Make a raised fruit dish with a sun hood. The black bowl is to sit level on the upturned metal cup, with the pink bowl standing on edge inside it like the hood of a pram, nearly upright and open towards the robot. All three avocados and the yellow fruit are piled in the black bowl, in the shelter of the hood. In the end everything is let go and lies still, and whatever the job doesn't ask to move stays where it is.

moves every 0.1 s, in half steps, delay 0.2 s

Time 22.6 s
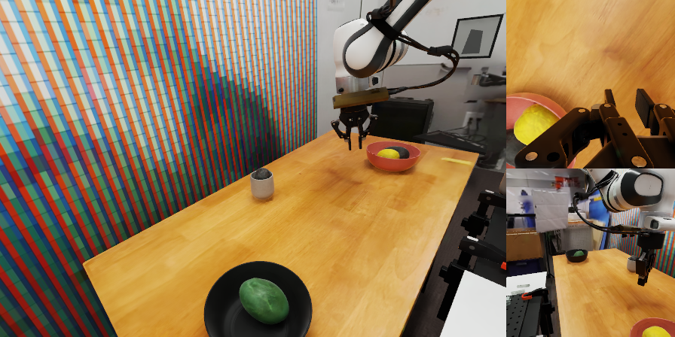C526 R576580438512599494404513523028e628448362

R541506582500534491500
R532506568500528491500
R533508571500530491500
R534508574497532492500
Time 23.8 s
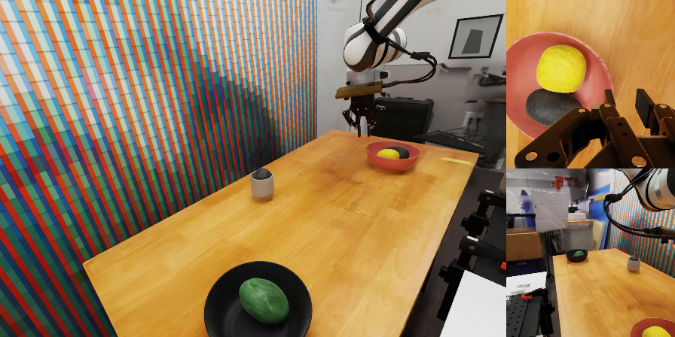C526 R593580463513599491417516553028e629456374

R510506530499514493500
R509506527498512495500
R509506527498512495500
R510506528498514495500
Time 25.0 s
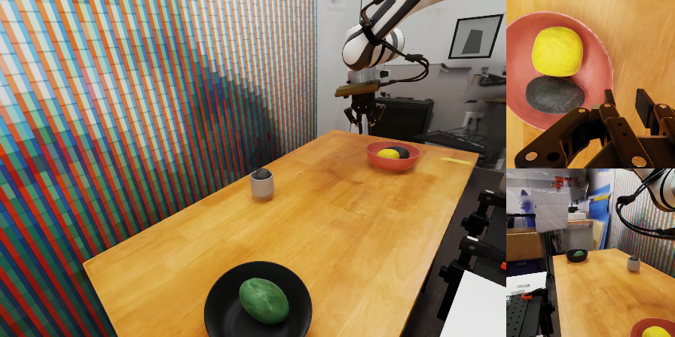C526 R596580469513599489422517560028e628460378

R502504505
hold
hold
hold
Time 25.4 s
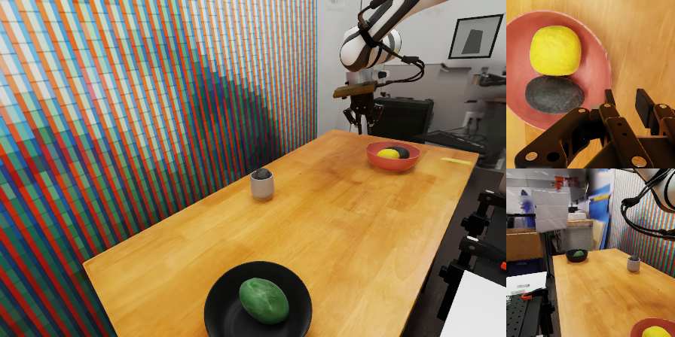C526 R596581470514598488423519561028e627461379

R501496498
R501496498
R501498498
R502498496
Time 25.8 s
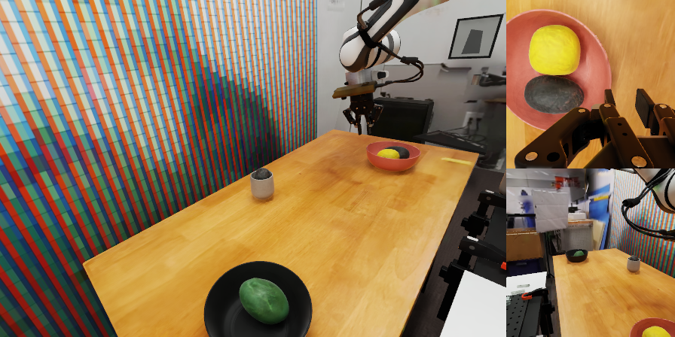C526 R596581470515598488423519561028e627462379

R504498497
R504498497
R504498497
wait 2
R516524499500512500500
R529544501500522500500
R529550501500524500500
R521560502501520503500
R510560503502514505500
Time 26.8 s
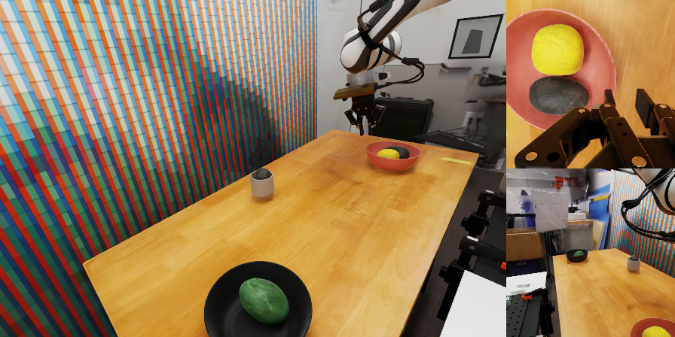C526 R600583470516598487428521566028e627462380

R503558504504510506500
R499552502504508506500
R496540503504506506500
R496534503501506507500
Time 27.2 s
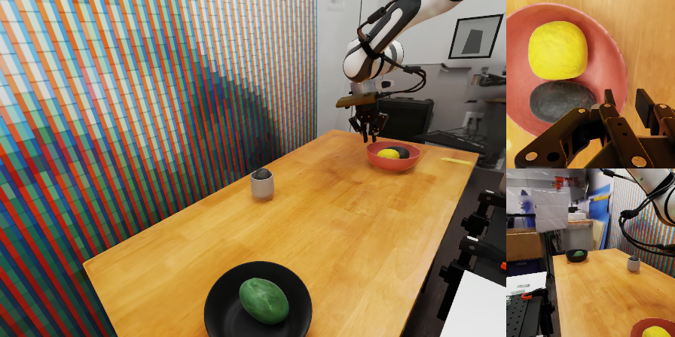C526 R602590470516598486432521570028e627465381

R496530503501504507500
R495530504503504508500
R495532504504504506500
R495534502504502506500
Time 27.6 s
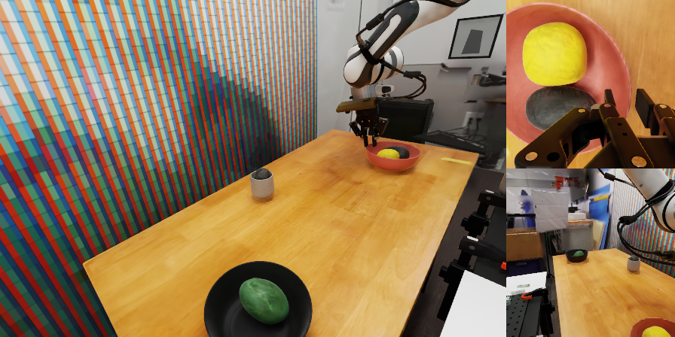C526 R602593469516598486432522570028e626466382

R495530502501502507500
R494524504501502507500
R491518504501502507500
R490514506503502508500
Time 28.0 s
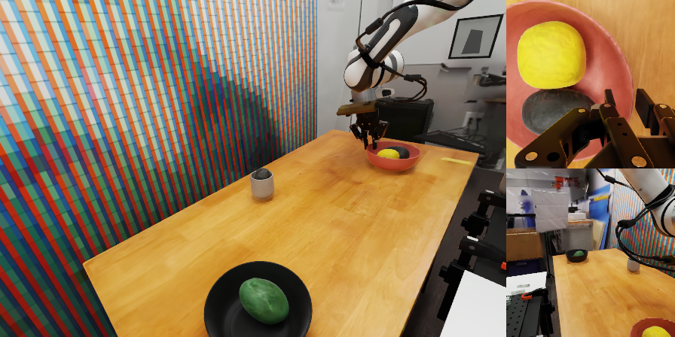C526 R603596469516598486432522570028e626467383

R490512506503502508500
R490512506503502508500
R494512504
R497510501
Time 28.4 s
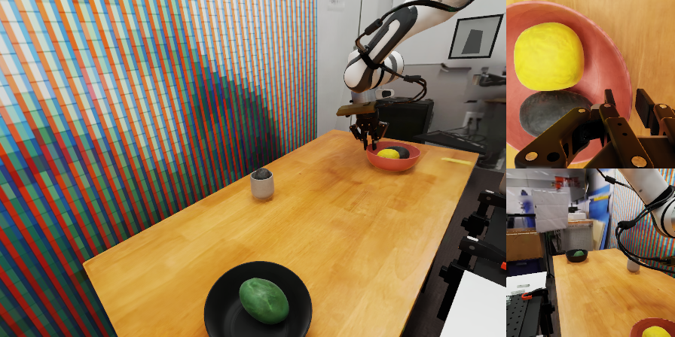C526 R602597469515598487433520571028e626467383

R498506499
hold
hold
hold
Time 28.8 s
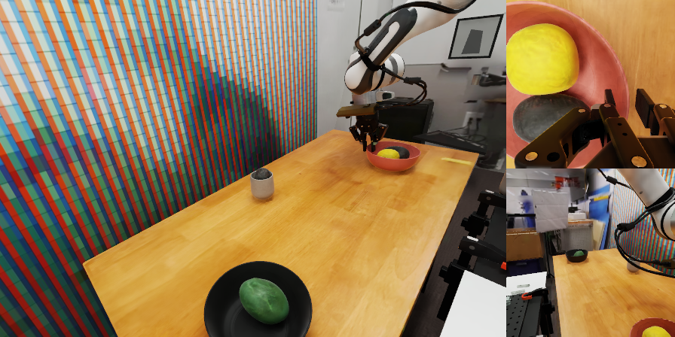C526 R602598470513598487433519572028e626468384

hold
hold
hold
hold
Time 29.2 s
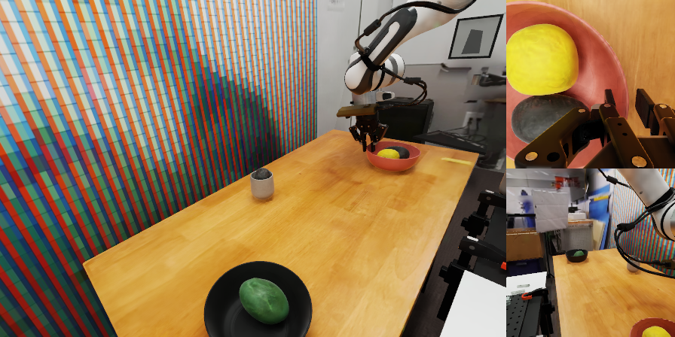C526 R602598470513598487432518571028e626468384

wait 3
R501496498500500500472
R501498498500500500472
R501498498500500500475
R501498498500500500485
R501498498500500500494
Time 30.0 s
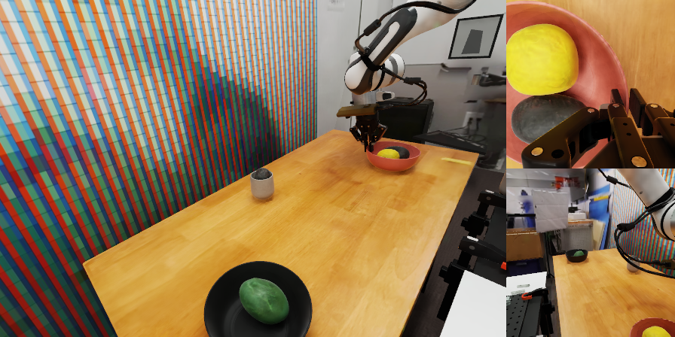C526 R602598470513598487432518571006e626468384

R501498498500500500495
R501500498500500500495
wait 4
R499474497
R498450495
R482440473502492501495
R467436450502486501495
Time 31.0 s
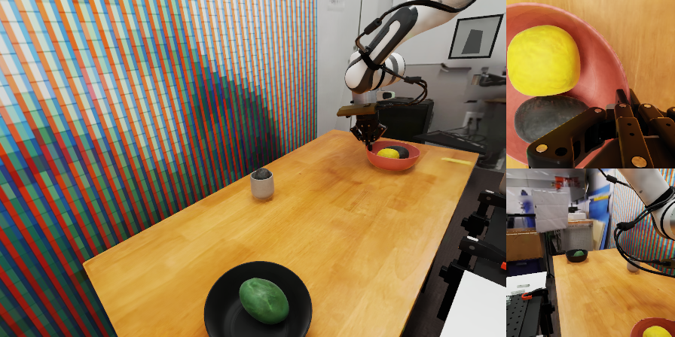C526 R602597470512598487432518571005e627466382

R455440425502480501495
R465456437502484501495
R468464436504482500495
R470468435506480501495
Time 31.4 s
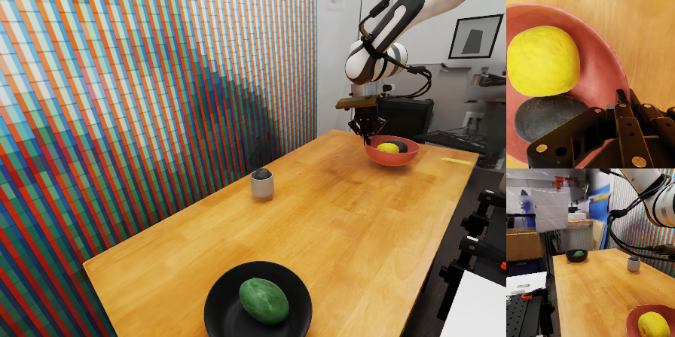C526 R595589462510599488427515567005e627460377

R467468429508476502495
R474472442506480501495
R470468440506480501495
R467466438508480502495
